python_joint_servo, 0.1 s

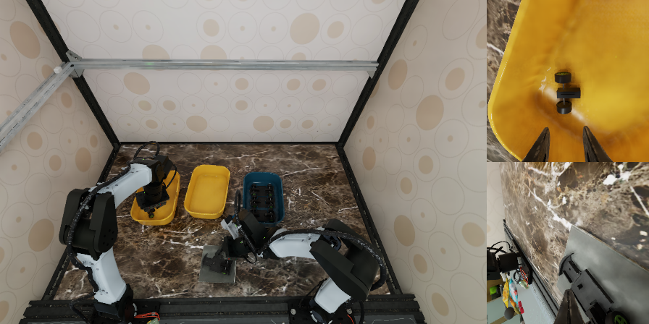R joints 49 92 36 7 -32 49, 166 25 45, -4 77 -63, 20 -61 -76, 0. L joints -12 109 80 -65 -17 -45, 339 286 63, 0 30 -96, 54 -80 -25, 33. Camera -116 -44 866, 65 -2 -76, -2 -100 2
right.servo_j([0.858, 1.611, 0.623, 0.128, -0.566, 0.848])
right.gripper.move(0.000)
left.servo_j([-0.203, 1.903, 1.402, -1.127, -0.299, -0.779])
left.gripper.move(0.033)

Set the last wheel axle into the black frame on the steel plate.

right.servo_j([0.857, 1.611, 0.622, 0.131, -0.566, 0.847])
left.servo_j([-0.198, 1.896, 1.405, -1.120, -0.302, -0.780])
